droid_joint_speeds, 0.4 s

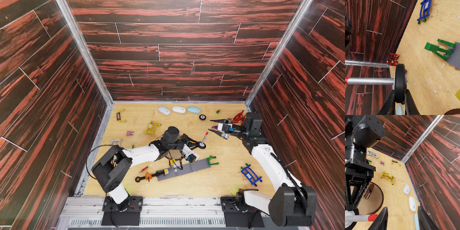R joints 1 70 50 -3 -65 -58, 309 -150 294, 38 91 -17, 78 -21 59, 44. L joints -45 96 51 21 32 84, 261 -81 177, 17 -92 -35, -38 26 -89, 11. Camera -114 51 911, 62 0 -78, 0 -100 0

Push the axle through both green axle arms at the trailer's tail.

[-0.01, -0.08, -0.08, 0.06, -0.02, -0.19, 0.54, 0.10, 0.02, 0.20, -0.10, 0.24, -1.79, 1.00]
